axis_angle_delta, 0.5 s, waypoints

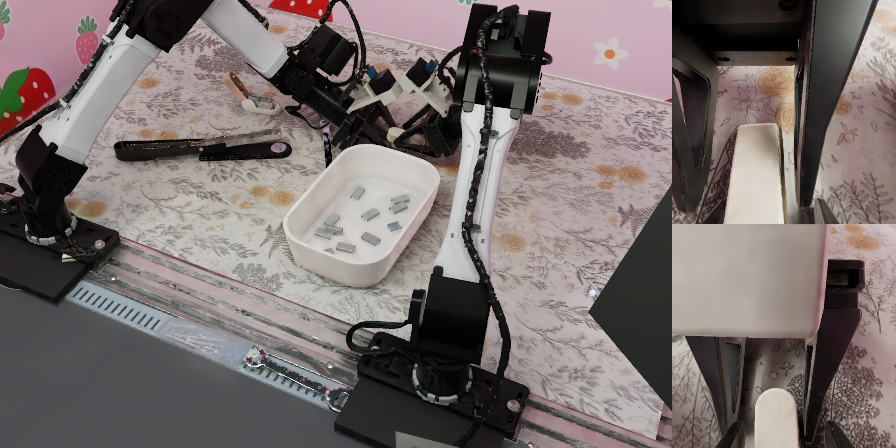R 424 -79 36, -7 87 -50, 100 7 -1, 45. L 413 -57 12, 3 -89 -46, -100 -4 0, 47. Camera -535 -444 795, 65 34 -69, 45 -89 -2

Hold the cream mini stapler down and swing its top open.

right position: -0.1 0.0 -0.1; rotation: 0.78 0.61 0.16 0.2; gripper: 4.4
left position: 0.8 0.0 0.1; rotation: 0.33 -0.09 0.94 2.2; gripper: 4.7
